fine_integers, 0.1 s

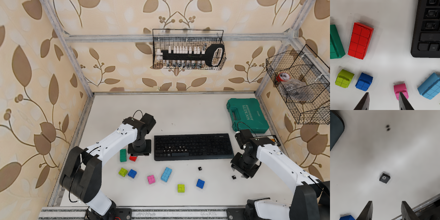R 175 -282 72, -4 0 -100, -70 -72 3, 36. L 250 174 105, 2 3 -100, 4 -100 -3, 36. Camera -123 52 905, 63 1 -78, 0 -100 -1
17497,-28172,7167,28985,-11764,-615,3563,24998,17438,10547,-31149,-640,-328,3615

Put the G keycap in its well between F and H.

17450,-27956,6274,28009,-14162,-249,3606,23543,20907,10434,-31339,-97,104,3552
